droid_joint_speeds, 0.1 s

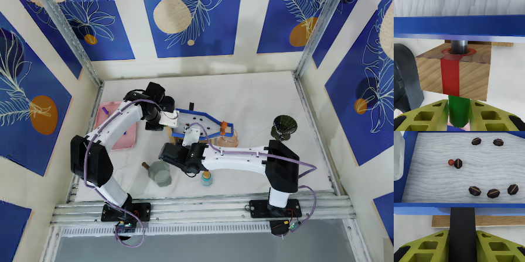R joints 73 100 76 -40 47 72, 236 38 162, 78 8 -62, -8 -97 -22, 20. L joints -24 96 83 -62 -1 73, 338 160 148, 25 -8 -96, -96 9 -26, 16. Camera -177 -33 935, 52 4 -86, -1 -100 -5

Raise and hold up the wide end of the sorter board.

[0.00, 0.00, 0.00, 0.00, 0.00, 0.00, 0.92, 0.00, -0.01, -0.01, 0.01, 0.00, 0.00, 1.00]
